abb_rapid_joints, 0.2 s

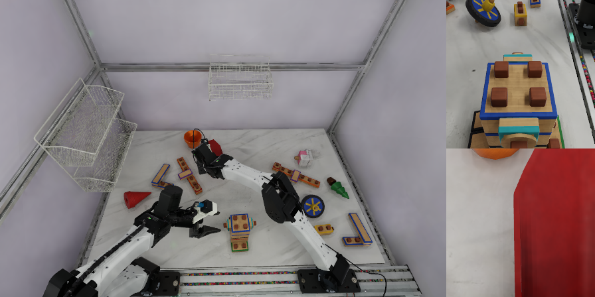R joints 48 147 127 -31 22 25, 477 125 62, 66 18 -73, 26 -97 -1, 29. L joints -25 57 24 -9 53 34, 161 75 151, 5 -92 -40, -100 -6 1, 55. Camera -127 62 878, 65 -1 -76, -2 -100 0
T_ROB_R: MoveAbsJ [47.9,146.9,127.0,-30.9,21.8,25.1], vmax, fine, tool0;
T_ROB_R: g_MoveTo 29.4;
T_ROB_L: MoveAbsJ [-24.9,56.5,24.3,-8.7,53.3,33.7], vmax, fine, tool0;
T_ROB_L: g_MoveTo 55.2;

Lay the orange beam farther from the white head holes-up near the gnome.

T_ROB_R: MoveAbsJ [48.2,144.2,125.2,-30.8,22.2,24.7], vmax, fine, tool0;
T_ROB_R: g_MoveTo 29.9;
T_ROB_L: g_MoveTo 55.6;
